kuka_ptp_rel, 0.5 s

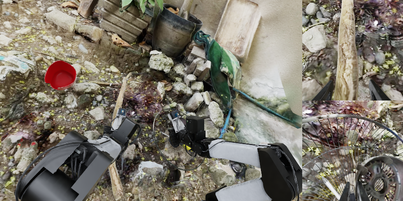R joints 7 85 29 11 7 -16, 355 -273 52, 71 -2 -70, 24 -93 26, 14. L joints -46 113 61 4 -17 -21, 372 -4 43, 66 -24 -71, -31 -95 3, 58. Camera 2 198 725, 56 -44 -70, -27 -90 34

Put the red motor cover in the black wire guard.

R: PTP_REL {A1 -0.08, A2 0.11, A3 -0.15, A4 0.71, A5 0.00, A6 -0.04}
R: GRIP(33.6)
L: PTP_REL {A1 3.67, A2 -7.79, A3 4.41, A4 -10.00, A5 1.38, A6 2.87}
L: GRIP(45.5)
